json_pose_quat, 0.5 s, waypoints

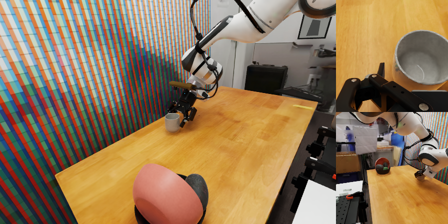R 697 263 39, -2 73 -68, 100 2 -1, 87. Camera 188 685 424, 71 -55 -44, -64 -76 -8
{"arm": {"position": [0.697, 0.263, 0.039], "rotation": [0.289, -0.642, -0.654, -0.278], "gripper": 0.087}}

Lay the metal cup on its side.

{"arm": {"position": [0.703, 0.267, 0.036], "rotation": [0.289, -0.642, -0.650, -0.285]}}
